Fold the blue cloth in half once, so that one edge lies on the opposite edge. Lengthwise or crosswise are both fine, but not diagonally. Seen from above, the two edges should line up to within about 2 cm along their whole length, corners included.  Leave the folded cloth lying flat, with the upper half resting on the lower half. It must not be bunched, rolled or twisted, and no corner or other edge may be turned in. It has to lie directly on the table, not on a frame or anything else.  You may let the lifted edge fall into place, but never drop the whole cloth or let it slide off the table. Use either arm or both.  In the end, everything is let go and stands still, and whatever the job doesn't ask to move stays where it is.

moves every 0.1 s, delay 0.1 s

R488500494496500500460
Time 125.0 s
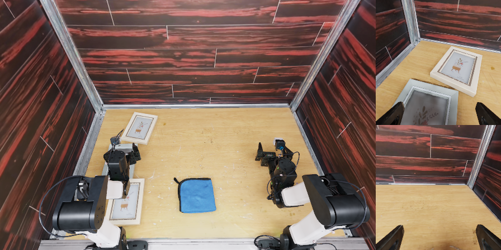C550 R593688379511510599599495490090 L428695380476531592596494527090

R476501488493500499460
R465500482490500499469
R465502479488502498489
R470510478484505498494
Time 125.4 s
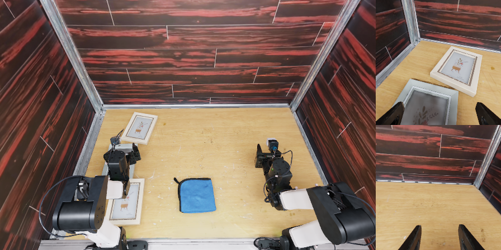C550 R581686374505515599600493496040 L428695380476531592596494527090

R472513479483506497500
R472511480483507497500
R473509479484508496500
R474508478484508496500
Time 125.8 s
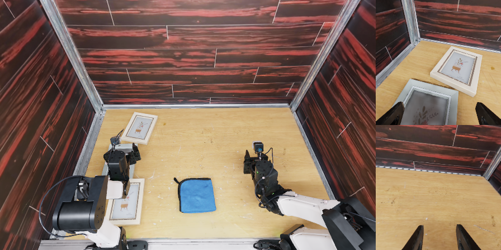C550 R567688368504529596599490499040 L428695380476531592596494527090

R475507477485508496500
R476506477485508496500
R476506477486508496500
R475509477485508495500
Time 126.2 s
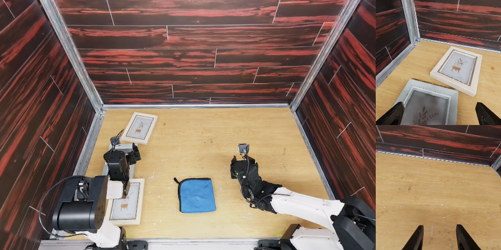C550 R553688362504542591599488501040 L428695380476531592596494527090

R476512476485507494500
R489509482490507495500
R490507482491507495500
R486506481490507495500
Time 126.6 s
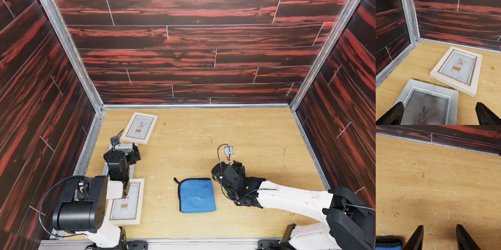C550 R544692356507554584599485501040 L428695380476531592596494527090

R473504479489505495500
R469504477489504495500
R474507476488505495500
R475509476487505494500
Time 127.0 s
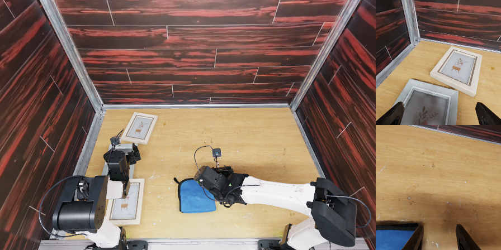C550 R531693350509562578599483502040 L428695380476531592596494527090

R474510475486504494500
R473511475486503494500
R474512474486503494500
R474513474485503494500
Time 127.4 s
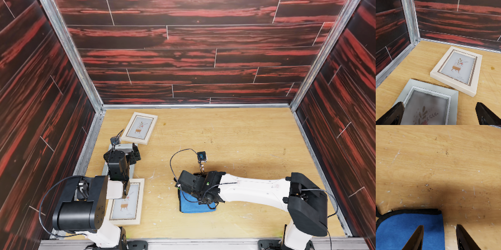C550 R518696344510572569598482503040 L428695380476531592596494527090

R474514474485503494500
R477513475486502493500
R487511479489502493500
R492510482491502493500
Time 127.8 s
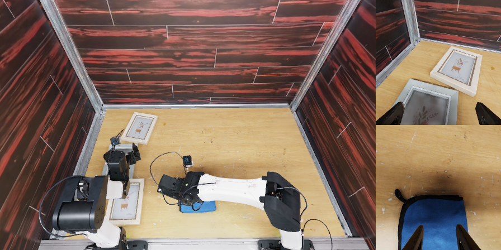C550 R506699338511580559598482505040 L428695380476531592596494527090

R495509484492501493500
R493508486493501494500
R494507487494501494500
R497506488495501494500
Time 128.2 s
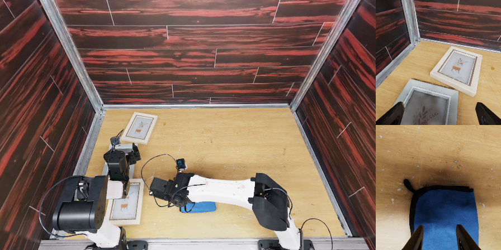C550 R501702334513584553598481506040 L428695380476531592596494527090

R501504491496501494500
R502504492496500494500
R502504493497500494500
R500504492497500494500
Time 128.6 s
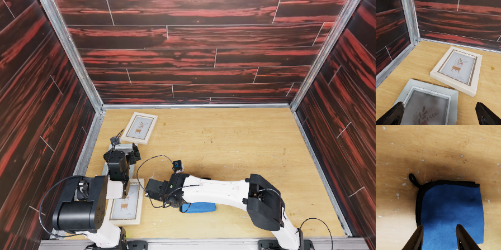C550 R499703333513585550598481507040 L428695380476531592596494527090

R500505492497500494500
R501505492497500494500
R504503494498500494500
R506502495499500494500
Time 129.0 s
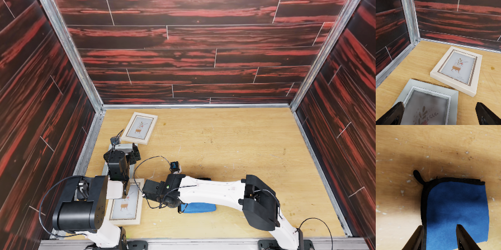C550 R497704331514587548598480507040 L428695380476531592596494527090

R507501496499500495500
R507501497500500495500
R507501497500500495500
R507501497500500495500
R507501497500500495500
R507501497500500495500
R507501497500500495500
R507501497500500495500
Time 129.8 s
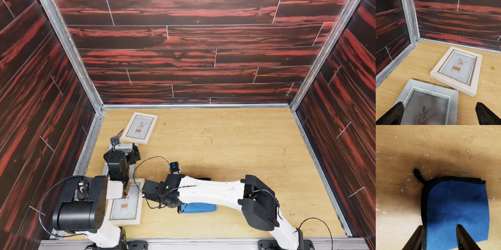C550 R497704331514587548598480507040 L428695380476531592596494527090

R506501498500501495500
R504500499500501496500
R503499500
R502499501
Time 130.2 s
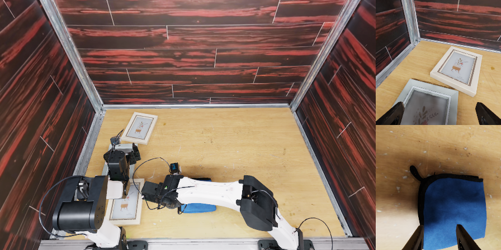C550 R498705330517587547597477507040 L428695380476531592596494527090

R502498501
R501498501
R501498501
R501498501
R500498501
R500498501
R500498501
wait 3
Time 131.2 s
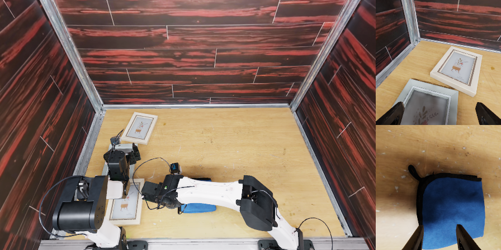C550 R498704330518587547597476507040 L428695380476531592596494527090

hold
R496510502501499496500
R492519503502499493500
R492519503502499494500
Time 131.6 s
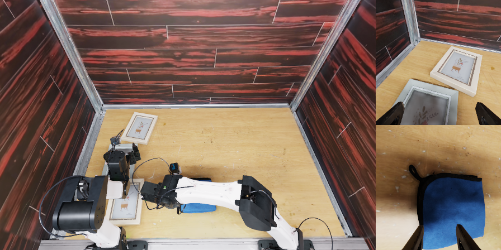C550 R497706331519586547596474507040 L428695380476531592596494527090

R496520502501500493500
R499514502501500494500
R497511503502500495500
R499511502502500495500
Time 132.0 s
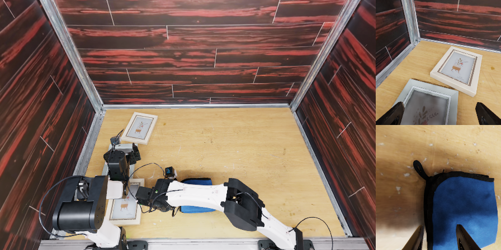C550 R494713331524585547595468508040 L428695380476531592596494527090

R501510502502500495500
R501506502502500496500
R502505502502500496500
R501505502501500496500
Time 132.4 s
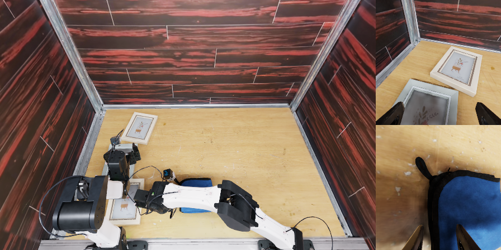C550 R494716331528583548593465507040 L428695380476531592596494527090

R502507502501499496500
R502508502501499496500
R503505501501500497500
R503502501
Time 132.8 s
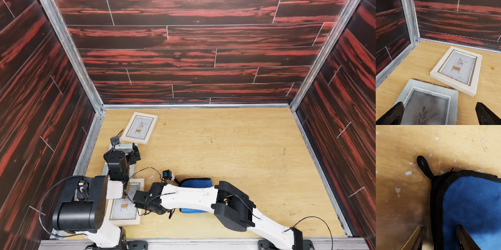C550 R494719331530583548592463507040 L428695380476531592596494527090

R502500501
R502499501
R502499501
R502499501
R502499501
R502499501
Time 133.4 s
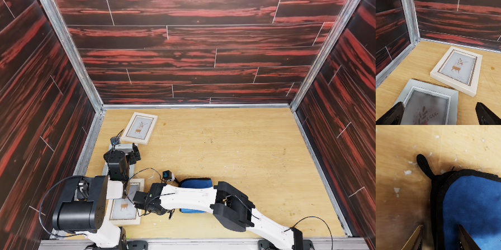C550 R494719331530582548592462507040 L428695380476531592596494527090

hold
hold
hold
hold
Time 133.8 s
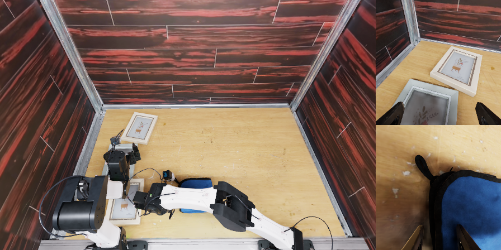C550 R494719331531582549592461507040 L428695380476531592596494527090

R500500500500500500460
R500500500500500500460
R500501500500500500484
R500501500499500500492
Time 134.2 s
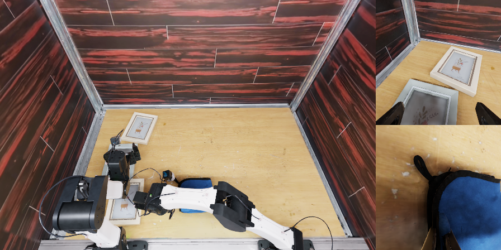C550 R494719331531581549592461507009 L428695380476531592596494527090

R500501500499500500492
R500501500499500500492
R500501500
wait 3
R499490500499500507492
R500480500498500513492
R503465500497500524492
R502450499496500534492
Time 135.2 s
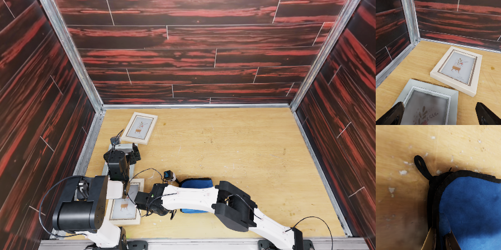C550 R497718330528583548593464508009 L428695380476531592596494527090

R502438504497500544492
R499434507498500551492
R503442508498499553492
R505451507497498553492
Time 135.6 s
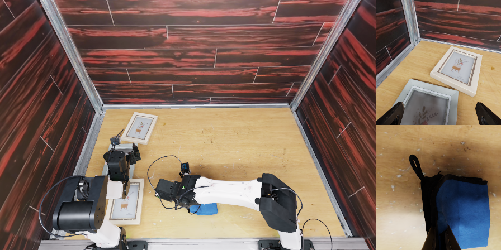C550 R506701330496589545600502505009 L428695380476531592596494527090

R508466507497497553492
R508473507498496553492
R508483506500496553492
R506485506502495552492
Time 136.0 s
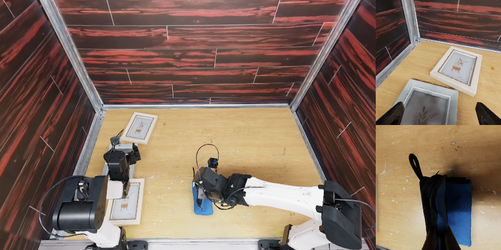C550 R520700331463584540591541499009 L428695380476531592596494527090

R504489507504494550492
R502489508506494548492
R499490508508493542492
R498490508509493537492
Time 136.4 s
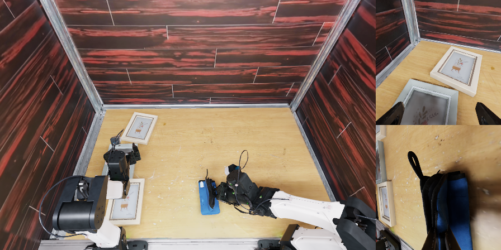C550 R531710332439569538572569491009 L428695380476531592596494527090

R495489507511492529492
R494491507511493522492
R491485507512493517492
R491482507513494514492
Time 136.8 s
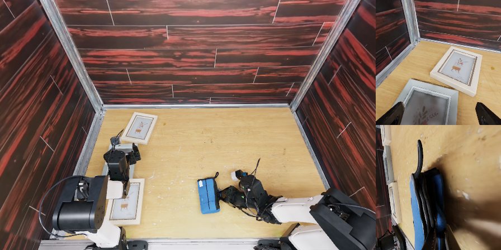C550 R534718332429560536561578490009 L428695380476531592596494527090

R491479506513495512492
R492479504512495510492
R493478504510496509492
R494479504509496508492
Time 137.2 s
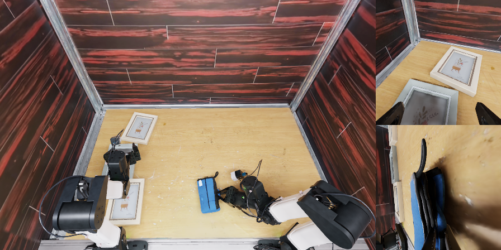C550 R533717333426555537558581494009 L428695380476531592596494527090

R495481502508496507492
R495482502508496506492
R495482502508497506492
R495482502508497506492
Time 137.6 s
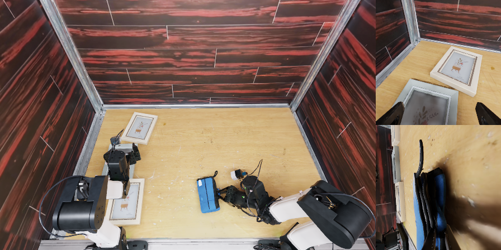C550 R533717334425555537557582495009 L428695380476531592596494527090

R495482502508497506492
R495482502508497506492
R495482502508497506492
R495482502508497506492
R495483502507497506492
R495485502506497505492
R497489502504498504492
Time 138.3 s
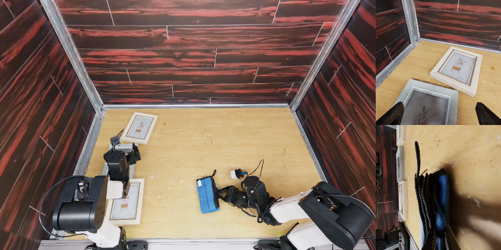C550 R532714334423551538555584499009 L428695380476531592596494527090

R498493502503499503492
R498494502503499502492
R499495501502500502492
R499496501
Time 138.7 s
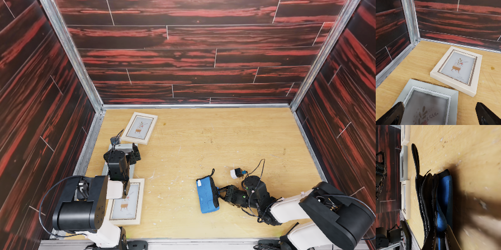C550 R532713334422550538554584501009 L428695380476531592596494527090

R499496501
R499496501
R499496501
R499496501
R499496501
R499497501
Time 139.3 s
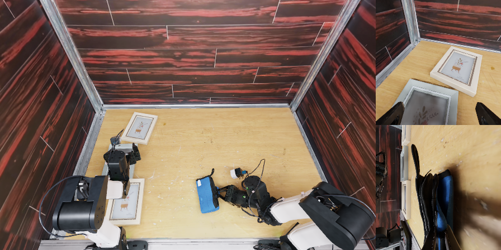C550 R532713334422549538554584501009 L428695380476531592596494527090

R500498501
R500499500
hold
hold
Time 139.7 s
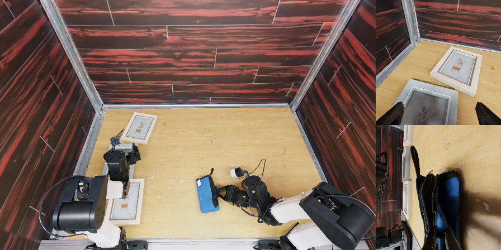C550 R531712334421548539553585502009 L428695380476531592596494527090

hold
hold
hold
hold
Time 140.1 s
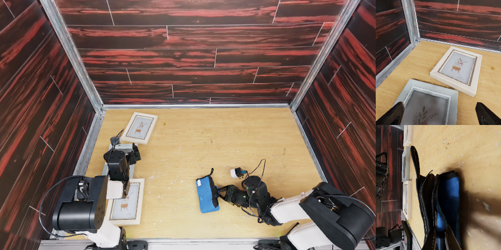C550 R531712334421548539553585502009 L428695380476531592596494527090

hold
hold
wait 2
R501498500500500500526
R503497500500500500526
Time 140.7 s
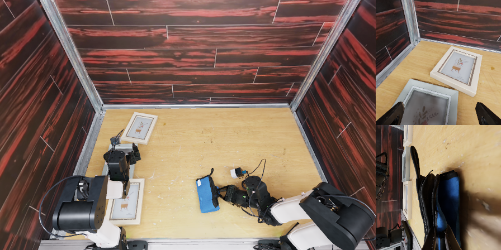C550 R531712334421548539553585502014 L428695380476531592596494527090

R509492501500500500520
R516491500
R525486499498499498500
R531483496497498496500
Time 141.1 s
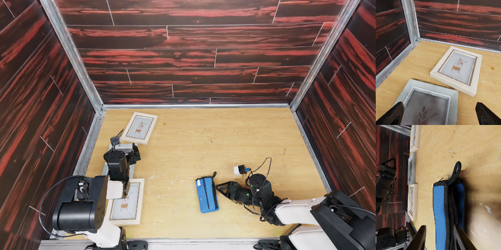C550 R535705337421543543549587504034 L428695380476531592596494527090

R532483494495496495500
R529482492494495495500
R520490490493494495500
R512497487492493495500
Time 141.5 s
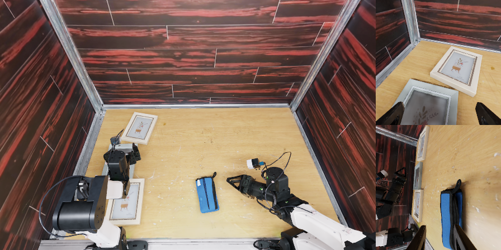C550 R546695339422542546549587505034 L428695380476531592596494527090

R504505486492493496500
R501505490494495497500
R500502494497496498500
R499499498499497499500
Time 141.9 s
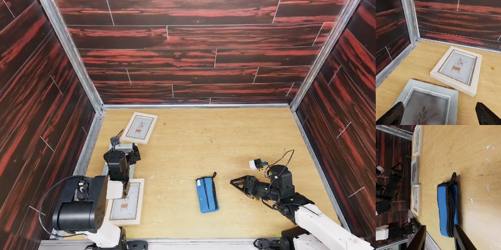C550 R547697336421547540552586501034 L428695380476531592596494527090

R499497500
R499496501
R499496501
R499496501
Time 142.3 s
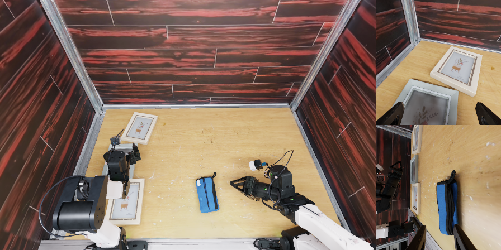C550 R547697335421547539552586501034 L428695380476531592596494527090

R499496501
R499496501
R499496501
R499496501
R499496502
R500498501
hold
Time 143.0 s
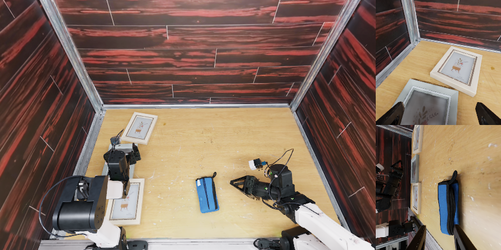C550 R547696336421547539552586503034 L428695380476531592596494527090

hold
hold
hold
hold
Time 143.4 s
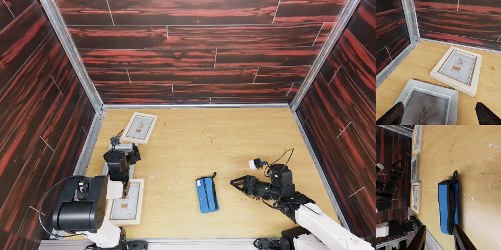C550 R547696336421547539552585502034 L428695380476531592596494527090

hold
hold
hold
hold
hold
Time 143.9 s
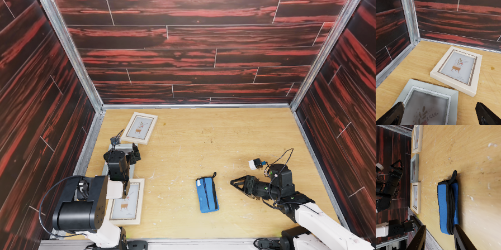C550 R547696336421547538552585502034 L428695380476531592596494527090

hold
hold
hold
hold
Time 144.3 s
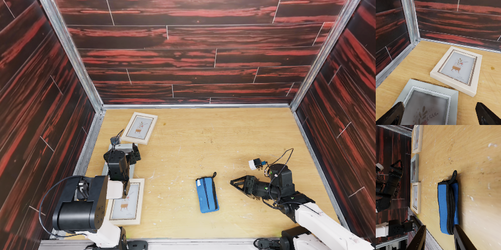C550 R547696336421547538552585502034 L428695380476531592596494527090

done
